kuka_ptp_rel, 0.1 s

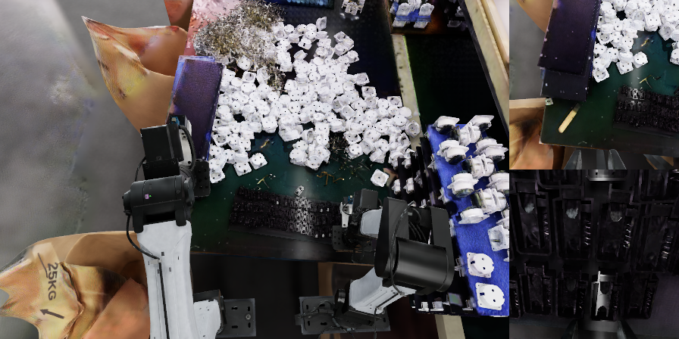R joints -16 98 24 -12 -1 -11, 188 -209 17, 6 0 -100, -8 -100 -1, 31. L joints 7 65 74 -65 5 6, 276 183 353, 55 -1 -83, -1 -100 0, 22. Camera -19 59 982, 43 -2 -90, -4 -100 0

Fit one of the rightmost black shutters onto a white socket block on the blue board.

R: PTP_REL {A1 0.13, A2 -0.49, A3 0.29, A4 -0.80, A5 0.20, A6 0.12}
R: GRIP(30.0)
L: GRIP(22.1)
